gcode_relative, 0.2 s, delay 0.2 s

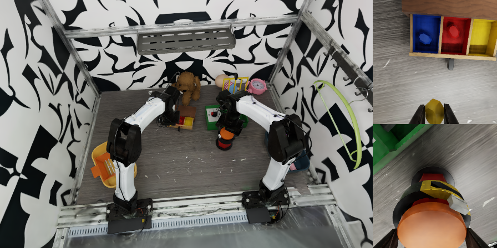R 303 -175 120, 0 0 -100, -57 -82 0, 70. L 381 102 115, 19 -7 -98, -16 -99 4, 18. Camera -181 50 940, 56 -3 -83, -8 -100 -2

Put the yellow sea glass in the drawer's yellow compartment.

T1 G91 G1 X0.0 Y0.0 Z0.0 A0.0 B0.0 C0.0 S65.7
T2 G91 G1 X17.7 Y-23.3 Z-0.1 A-0.2 B-1.0 C-4.3 S13.7
